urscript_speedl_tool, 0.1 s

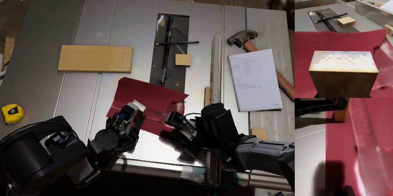R 87 834 246, -66 68 32, 43 0 90, 13. L -28 807 298, 53 29 80, 83 0 -56, 41. Camera 849, 0 92 40, 100 0 0

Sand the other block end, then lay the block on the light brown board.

speedl(in_tool([0.000, 0.000, 0.000, 0.00, 0.00, 0.00]), a=5) # right
rq_move(221) # right
speedl(in_tool([-0.004, -0.082, -0.014, 0.03, 0.03, -0.03]), a=5) # left
rq_move(171) # left
